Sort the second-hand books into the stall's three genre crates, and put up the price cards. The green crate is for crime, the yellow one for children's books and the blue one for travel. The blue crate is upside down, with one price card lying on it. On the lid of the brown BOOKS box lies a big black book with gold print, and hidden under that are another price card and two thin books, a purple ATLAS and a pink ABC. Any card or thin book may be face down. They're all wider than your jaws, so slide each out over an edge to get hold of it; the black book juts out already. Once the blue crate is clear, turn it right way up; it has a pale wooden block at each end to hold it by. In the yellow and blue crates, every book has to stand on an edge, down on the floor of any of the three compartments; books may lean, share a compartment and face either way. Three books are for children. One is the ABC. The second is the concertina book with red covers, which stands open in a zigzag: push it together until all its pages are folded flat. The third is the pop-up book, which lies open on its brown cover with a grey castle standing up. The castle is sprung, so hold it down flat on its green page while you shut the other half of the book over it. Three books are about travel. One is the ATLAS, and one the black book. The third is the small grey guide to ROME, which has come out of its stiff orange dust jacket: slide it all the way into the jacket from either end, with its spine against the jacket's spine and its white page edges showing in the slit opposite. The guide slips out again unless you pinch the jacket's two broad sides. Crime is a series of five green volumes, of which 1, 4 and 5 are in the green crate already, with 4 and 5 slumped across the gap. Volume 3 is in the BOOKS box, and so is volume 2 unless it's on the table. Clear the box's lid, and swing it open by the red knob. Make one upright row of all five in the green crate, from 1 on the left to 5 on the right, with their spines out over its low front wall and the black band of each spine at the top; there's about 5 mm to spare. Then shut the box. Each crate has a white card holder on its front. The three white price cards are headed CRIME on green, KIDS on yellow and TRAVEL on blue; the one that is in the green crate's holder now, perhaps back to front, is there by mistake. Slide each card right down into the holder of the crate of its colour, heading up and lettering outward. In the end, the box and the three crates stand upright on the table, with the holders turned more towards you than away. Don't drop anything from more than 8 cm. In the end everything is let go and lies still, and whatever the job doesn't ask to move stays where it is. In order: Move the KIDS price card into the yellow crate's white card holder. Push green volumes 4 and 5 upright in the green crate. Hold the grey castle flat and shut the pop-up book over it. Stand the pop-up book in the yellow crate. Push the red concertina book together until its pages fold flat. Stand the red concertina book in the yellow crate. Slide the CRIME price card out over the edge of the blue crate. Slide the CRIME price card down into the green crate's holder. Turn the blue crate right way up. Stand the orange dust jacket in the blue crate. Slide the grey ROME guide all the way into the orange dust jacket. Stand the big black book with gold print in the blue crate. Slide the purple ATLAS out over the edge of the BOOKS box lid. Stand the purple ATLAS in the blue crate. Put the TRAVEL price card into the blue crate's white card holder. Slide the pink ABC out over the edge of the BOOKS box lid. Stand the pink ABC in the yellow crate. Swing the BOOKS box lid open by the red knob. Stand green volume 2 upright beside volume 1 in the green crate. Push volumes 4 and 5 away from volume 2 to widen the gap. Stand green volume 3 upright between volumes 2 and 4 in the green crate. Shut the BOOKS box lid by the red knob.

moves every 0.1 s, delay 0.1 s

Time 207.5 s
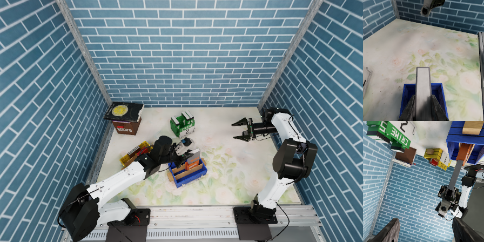C550 R567661368407535511502533406064 L515672342582544536541499409020

L494490502494500493490
L494490502493500491490
L496489502494501490490
L498483504497501488490
L500475507500501486490
